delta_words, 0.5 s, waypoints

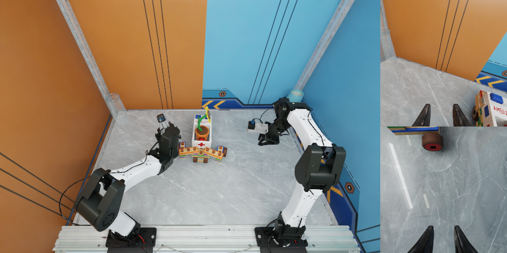R 335 713 511, -31 95 9, 25 -1 97, 27. L -117 640 558, -20 18 96, 95 -19 24, 29. Camera 871, -1 76 65, 100 1 0

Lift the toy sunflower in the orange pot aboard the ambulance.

R right 0 tipaway 0 open 1 L left 55 down 18 away 8 tipnear 6 ccw 7 tipleft 3
